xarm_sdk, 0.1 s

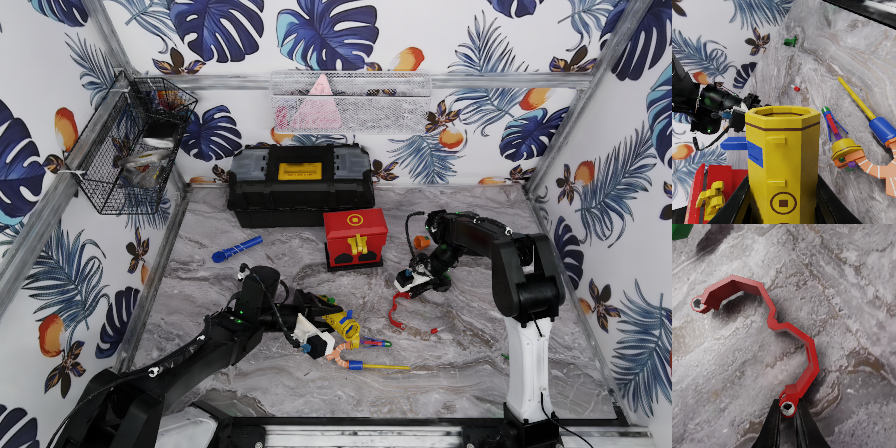R 354 -142 20, -25 44 -86, 87 49 0, 12. L 219 64 155, 17 -90 -39, -58 23 -78, 41. Camera -122 54 900, 63 1 -78, 1 -100 0
right.set_servo_cartesian([353.7, -142.1, 20.4, 179.9, -30.3, 119.6])
right.set_gripper_position(109)
left.set_servo_cartesian([218.5, 63.5, 155.0, -116.8, -29.2, -155.4])
left.set_gripper_position(376)

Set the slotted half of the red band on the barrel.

right.set_servo_cartesian([382.3, -120.4, 103.3, 164.5, -28.9, 115.3])
right.set_gripper_position(0)
left.set_servo_cartesian([255.4, 55.6, 182.8, -106.3, -31.7, -156.3])
left.set_gripper_position(0)
